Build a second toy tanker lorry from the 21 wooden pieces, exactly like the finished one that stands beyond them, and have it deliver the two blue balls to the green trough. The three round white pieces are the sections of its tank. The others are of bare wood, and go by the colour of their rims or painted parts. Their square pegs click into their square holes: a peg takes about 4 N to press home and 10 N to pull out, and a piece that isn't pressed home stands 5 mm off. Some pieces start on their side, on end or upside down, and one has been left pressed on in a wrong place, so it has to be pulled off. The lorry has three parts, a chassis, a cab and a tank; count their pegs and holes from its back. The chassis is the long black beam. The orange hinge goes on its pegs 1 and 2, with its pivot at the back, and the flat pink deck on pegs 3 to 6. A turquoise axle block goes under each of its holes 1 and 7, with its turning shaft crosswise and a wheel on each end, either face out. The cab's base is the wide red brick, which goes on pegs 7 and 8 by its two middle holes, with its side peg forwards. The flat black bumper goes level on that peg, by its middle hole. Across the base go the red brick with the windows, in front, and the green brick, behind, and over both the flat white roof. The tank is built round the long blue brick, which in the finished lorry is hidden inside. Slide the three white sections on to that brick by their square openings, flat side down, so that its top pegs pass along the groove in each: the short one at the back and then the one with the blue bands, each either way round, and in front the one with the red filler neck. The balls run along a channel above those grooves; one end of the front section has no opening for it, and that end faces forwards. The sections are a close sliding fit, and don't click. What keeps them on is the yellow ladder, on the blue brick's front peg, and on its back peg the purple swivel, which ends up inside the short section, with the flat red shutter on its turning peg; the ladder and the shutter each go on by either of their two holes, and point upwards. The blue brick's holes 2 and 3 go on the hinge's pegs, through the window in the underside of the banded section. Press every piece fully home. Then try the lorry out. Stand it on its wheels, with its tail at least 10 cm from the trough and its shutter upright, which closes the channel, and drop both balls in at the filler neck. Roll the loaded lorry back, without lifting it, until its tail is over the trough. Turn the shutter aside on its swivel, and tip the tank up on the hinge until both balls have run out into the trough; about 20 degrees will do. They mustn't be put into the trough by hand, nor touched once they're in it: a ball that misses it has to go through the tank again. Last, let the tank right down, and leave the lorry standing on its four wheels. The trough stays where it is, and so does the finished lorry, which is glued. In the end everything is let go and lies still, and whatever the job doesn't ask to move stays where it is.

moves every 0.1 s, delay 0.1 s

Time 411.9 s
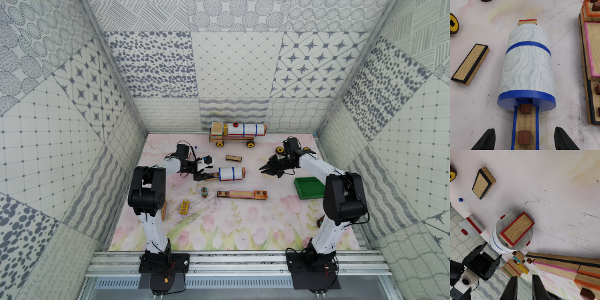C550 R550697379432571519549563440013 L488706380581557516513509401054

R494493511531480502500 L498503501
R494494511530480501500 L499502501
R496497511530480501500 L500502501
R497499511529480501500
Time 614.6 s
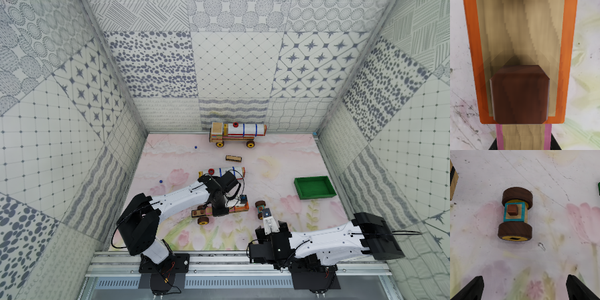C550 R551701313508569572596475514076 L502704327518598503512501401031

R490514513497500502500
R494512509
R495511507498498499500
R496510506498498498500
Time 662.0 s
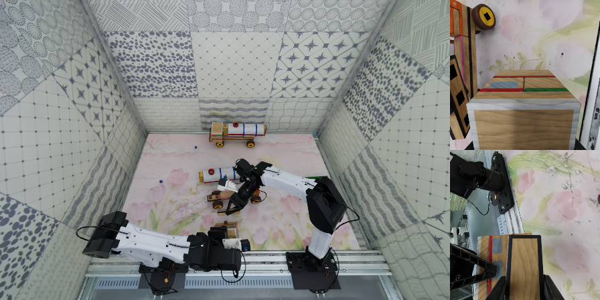C550 R506691321438561452524574563031 L505696300530577556511556418063

R500492491499499504490 L513477508507497491490
R500492491498499503490 L511478508507497491490
R501492491498499503490 L511478508506497492490
R501492491498499503490 L511478508506497492490
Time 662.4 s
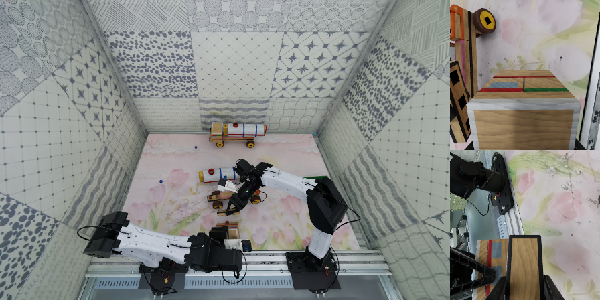C550 R506690321437561452524574563031 L506696300531576557511556418063

R501493492499499503490 L510480508506497492490
R500495495 L506486506505498494490
R499498498 L502493504503499497490
L500496502
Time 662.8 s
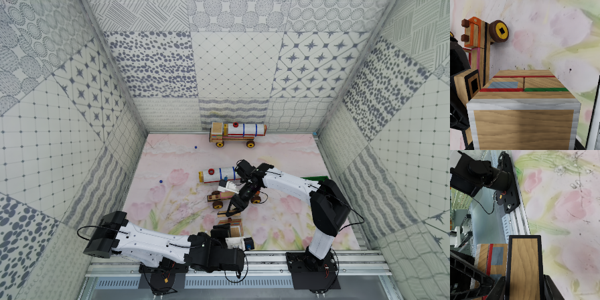C550 R506688319436559451522575562031 L509691302534572561516560421063

L499497501
hold
hold
R500502500
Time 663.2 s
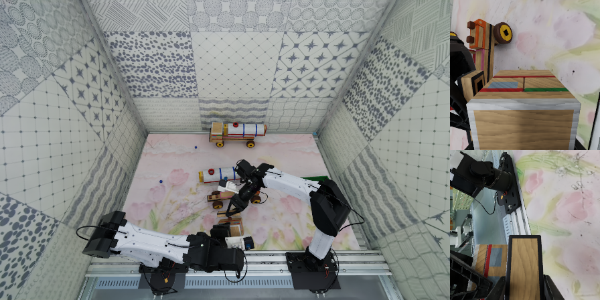C550 R506688319436559451521575562031 L509690302535571561517560422063

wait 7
R500501498499499501490
R500500497499498503490
R500501497499498503490
R500500498
R500500499
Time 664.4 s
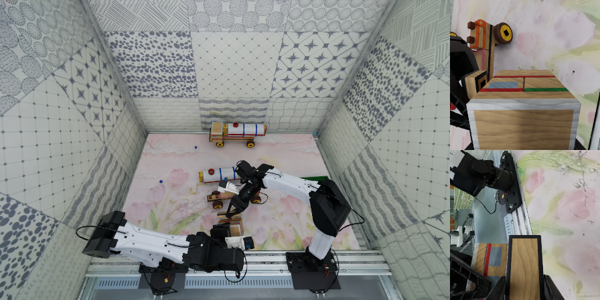C550 R506689318436558450521576561031 L509690302535571561517560422063

R500500499
R500501499500499501490
R501502499
R501503498
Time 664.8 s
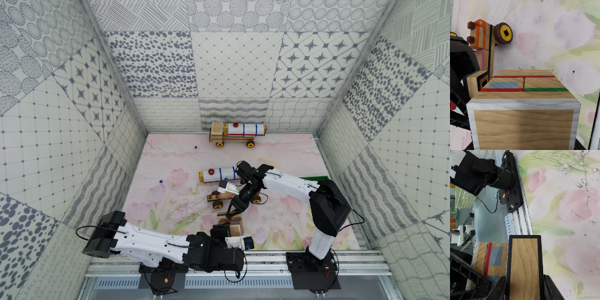C550 R506689317435557449519577561031 L509690302535571561517560422063

R502503498
R502503498499500499490
R502502499
R501501499
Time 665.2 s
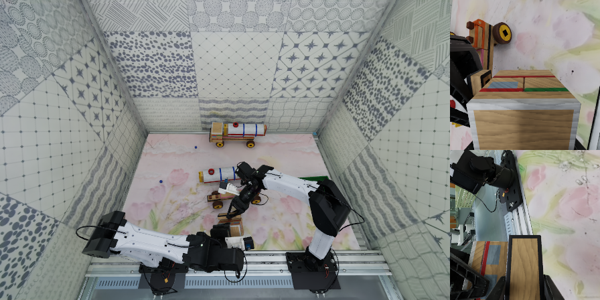C550 R507690317436557449520577561031 L509691302535571561516559421063

R501501499
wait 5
R502502498 L500499502501499500490
R502503496499500498490 L500498503502499500490
R502503497 L500498503
R502502498 L500497503
R502502498 L500497503
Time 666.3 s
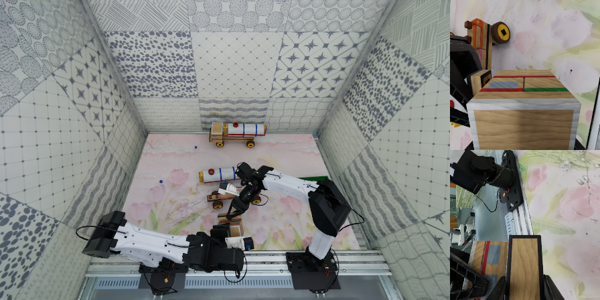C550 R507690317435556448519577560031 L509691301535572560516559421063

R502502498 L500497503
R502502498 L500497503
R502502498 L500497503
R502502498 L500497503
R502502498 L500497503
R503502499 L500498503
R502501500 L500498502
R502501500 L500498502
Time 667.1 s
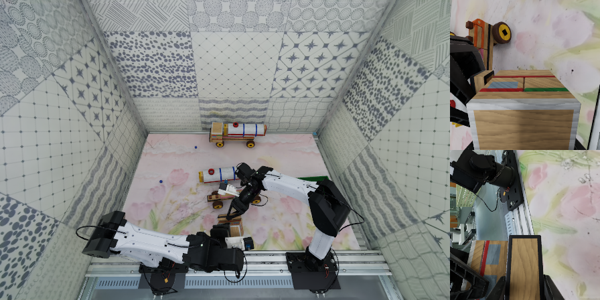C550 R507690316436556448519578560031 L509691302535571561516560421063

R502501500 L500498502
R502501501 L500498502
R502501501 L500499502
R502501500 L500499502
R502501500 L500499502
hold
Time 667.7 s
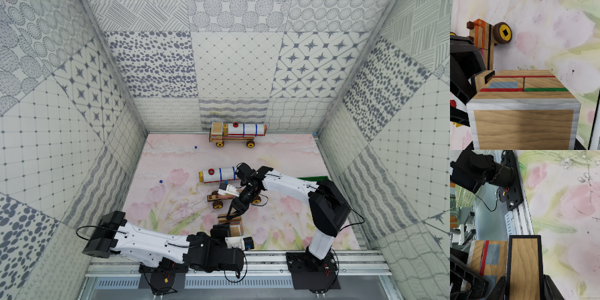C550 R507690316436557448520577560031 L509691302535571561516560422063

hold
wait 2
R505507492499500496490 L498493508505497499490
R509514485497500492490 L497488514509495498490
R513519479494499489490 L495481522513493497490
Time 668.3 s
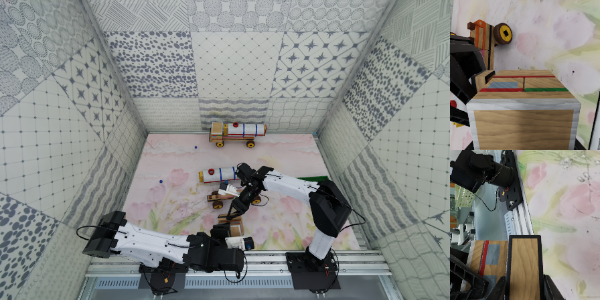C550 R507690316436557449520577561031 L509691301536571561516560422063

R515523473491498486490 L493475531518490497490
R515522474491497486490 L492475531518490497490
R514522474493496486490 L492476530517489497490
R514520476491496486490 L492475530517489496490
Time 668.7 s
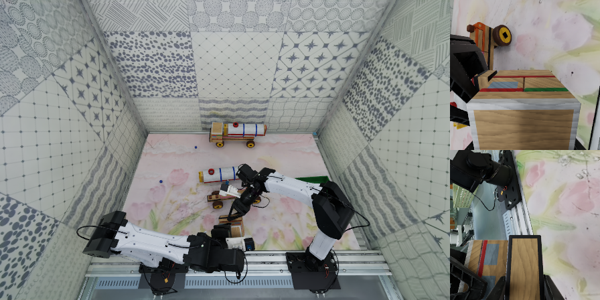C550 R508691315436559450522576561031 L509690302536570562515561422063

R513519477488496486490 L492475529516489496490
R513519477487499487490 L492475529517490497490
R513520476487501489490 L492476529517490497490
R511517481490501491490 L493481521513492497490
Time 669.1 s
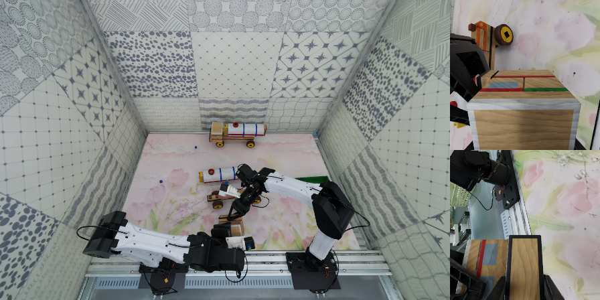C550 R508691315436559451521575563031 L509691302535570562516561422063

R508513485492500493490 L495485515509494497490
R506511488493499493490 L496488512507494497490
R506510488493499493490 L496489512506494497490
R504508491494499495490 L497491509505495497490
R503507493495499496490 L497493506503496497490
R502505495496499496490 L497495504502496498490
R501504497497499497490 L498497502500497498490
R499502499498499498490 L498499499499498498490
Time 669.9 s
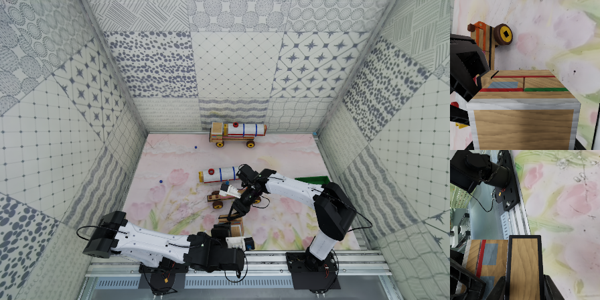C550 R508691315435559452521575563031 L509690302535570562514561422063

R498501501499499500490 L498501497498499499490
R497501501 L498502497
R497501501 L498502497
R497501501 L498502497
R497501501 L498502497
R497501501 L498502497497499499490
R497501501 L498502497
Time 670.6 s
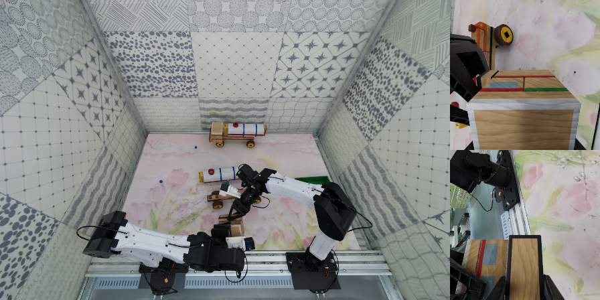C550 R508691315436560452521574563031 L509690302535570562515561422063

R497501501 L498502497
R498501501 L498502497
L499502497
L499502498
